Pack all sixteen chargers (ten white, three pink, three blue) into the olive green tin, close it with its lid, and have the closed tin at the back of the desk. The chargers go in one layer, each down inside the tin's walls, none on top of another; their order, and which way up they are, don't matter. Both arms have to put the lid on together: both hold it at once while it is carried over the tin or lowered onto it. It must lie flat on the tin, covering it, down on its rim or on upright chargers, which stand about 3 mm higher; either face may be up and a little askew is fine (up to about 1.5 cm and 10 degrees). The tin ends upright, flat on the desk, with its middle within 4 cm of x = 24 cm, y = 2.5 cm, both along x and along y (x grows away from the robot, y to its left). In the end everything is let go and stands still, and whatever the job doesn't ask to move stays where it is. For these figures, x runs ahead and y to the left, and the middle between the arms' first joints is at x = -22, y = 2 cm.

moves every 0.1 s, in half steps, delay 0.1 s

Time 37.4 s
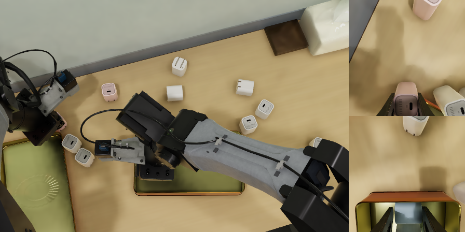C571 R481704293466594500499500600041 L435704316526594524570499428029

R491466508502500505500 L495414509507498504490
R491446508504500508500 L496388511511500504490
R494424506502500505500 L495404515515500505490
R494406506504500506500 L495432515515500505490
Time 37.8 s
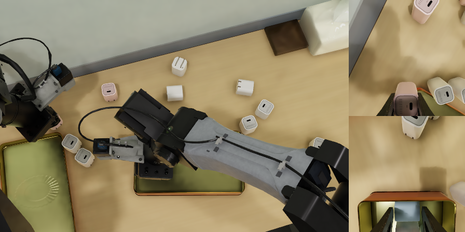C571 R481701293467594500499500600041 L434696316525594522570498429029

R496410530506504513507 L517464493506492502490
R504426550506508515507 L535478472501486498490
R523456586503516516500 L570472450501472498490
R538474619500522519500 L594466441503462497490
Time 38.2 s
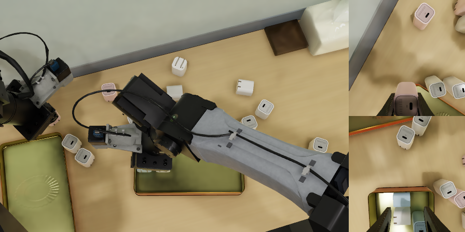C571 R481690298463593503503498600047 L436692315523594525574500432029

R542480635500524523500 L607468435503454497490
R538486636502522524500 L604476432501448496490
R537498627500520523500 L599488428498442495490
R536504624500518523500 L595496427496440494490
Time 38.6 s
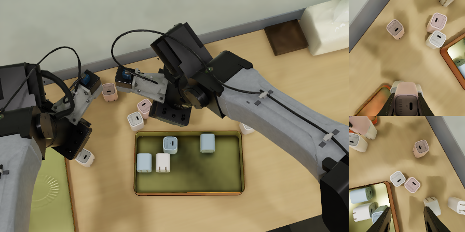C571 R489686322454588514521496598047 L454687305518593532584502447029

R537504625500520523500 L590500429498436495490
R537504627502520524500 L585502430498436495490
R527504600501514522500 L582504429497434497490
R520504572499510516500 L580506428498432499490
